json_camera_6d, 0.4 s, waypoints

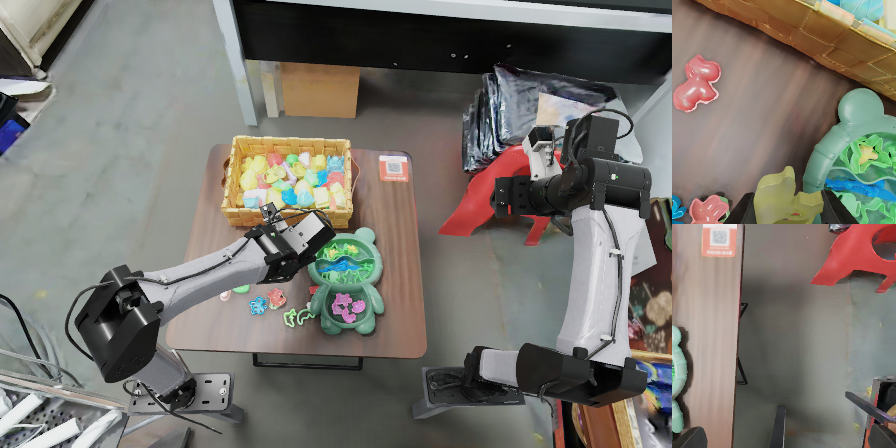R 339 -45 748, -3 1 100, 100 1 3, 92. L -102 65 901, -7 0 100, 91 -41 6, 36. Camera 933, 2 -50 -87
{"right": {"position": [0.339, -0.045, 0.748], "rotation": [0.005, -1.000, 0.014, 0.999, 0.006, 0.032], "gripper": 0.092}, "left": {"position": [-0.102, 0.065, 0.901], "rotation": [-0.409, -0.912, -0.026, 0.910, -0.410, 0.065], "gripper": 0.036}}

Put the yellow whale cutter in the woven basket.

{"right": {"position": [0.339, -0.045, 0.747], "rotation": [0.005, -1.000, 0.014, 0.999, 0.006, 0.032], "gripper": 0.092}, "left": {"position": [-0.098, -0.100, 0.947], "rotation": [-0.039, -0.997, 0.069, 0.996, -0.045, -0.079], "gripper": 0.034}}
